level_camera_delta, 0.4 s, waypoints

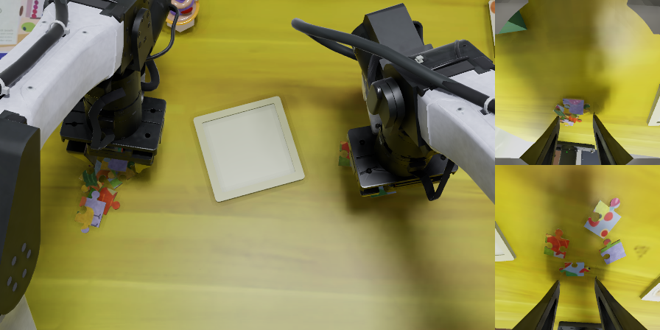R 145 819 248, 1 100 -2, 98 -1 19, 46. L -162 824 272, -12 97 -20, 99 10 -13, 45. Camera 853, -1 95 31, 100 2 0

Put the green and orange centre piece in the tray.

R500500500500500500499 L501492508504500499501
